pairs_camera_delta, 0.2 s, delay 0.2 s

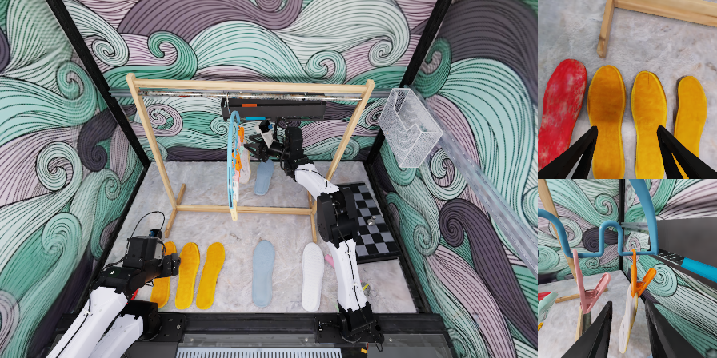R -74 -140 894, -91 -30 28, 41 -73 55, 39. L -349 287 810, 1 17 99, 99 -12 1, 76. Camera 877, -1 -65 -76

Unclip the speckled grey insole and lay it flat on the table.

R: position x=+0 y=+0 z=+0 grip=+1 | L: position x=+33 y=-47 z=+29 rotation rx=+12.6 ry=+2.5 rz=+2.7 grip=+3
